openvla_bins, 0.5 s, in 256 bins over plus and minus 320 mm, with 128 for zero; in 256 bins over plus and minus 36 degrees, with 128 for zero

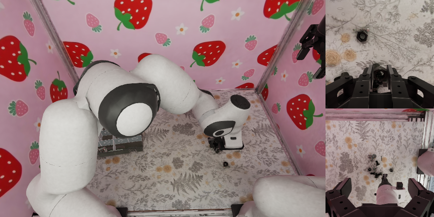R 437 -125 544, 3 64 76, 3 76 -65, 85. L 267 186 859, 2 64 77, -100 3 0, 19. Camera 866, -2 -64 -77

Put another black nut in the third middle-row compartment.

128 128 128 128 128 128 255 78 118 128 128 125 124 1
